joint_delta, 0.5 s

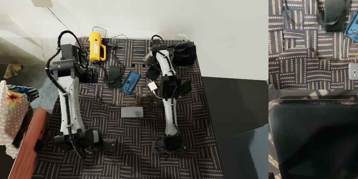R joints 9 147 143 -74 5 40, 533 -137 75, 21 -6 -98, -51 -86 -5, 93. L joints 13 77 98 -84 7 11, 274 250 312, 46 -2 -89, 0 -100 2, 94. Camera -132 13 932, 49 0 -87, 4 -100 2

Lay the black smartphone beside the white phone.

R500502482508499499501
